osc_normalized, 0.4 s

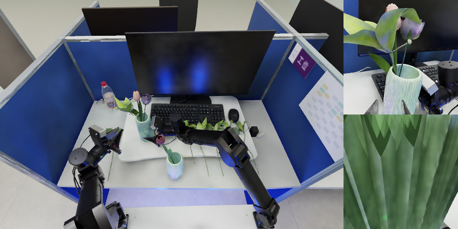R 397 209 105, 10 97 -21, 99 -10 -1, 72. L 307 304 254, 84 -54 6, -54 -83 15, 24. Camera -114 72 854, 64 0 -77, -2 -100 -2

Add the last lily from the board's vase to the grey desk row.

[0.000, 0.000, 0.000, 0.000, 0.000, 0.000, -0.49, 0.074, -0.035, 0.002, -0.026, 0.004, -0.040, 0.45]
